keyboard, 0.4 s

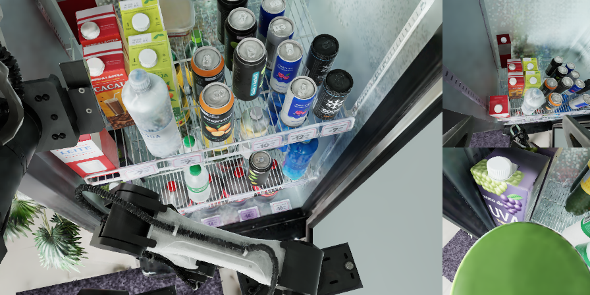R -167 991 205, -49 65 58, 75 -3 67, 62. L -187 361 216, -9 54 84, 99 -5 14, 94. Camera 1210, 0 93 36, 100 0 0

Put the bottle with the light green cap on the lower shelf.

R> a2 r1 x40
